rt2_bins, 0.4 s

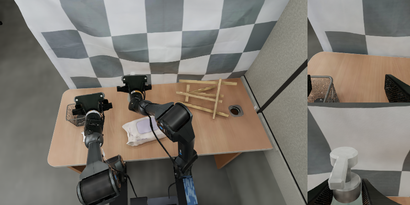R 412 59 162, 92 13 -37, 9 -99 -14, 33. L 288 249 180, 83 26 -49, 22 -96 -14, 88. Camera -186 -31 913, 52 -1 -85, -6 -100 -3

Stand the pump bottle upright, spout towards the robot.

0 121 116 126 117 112 115 255 104 118 147 121 144 128 30
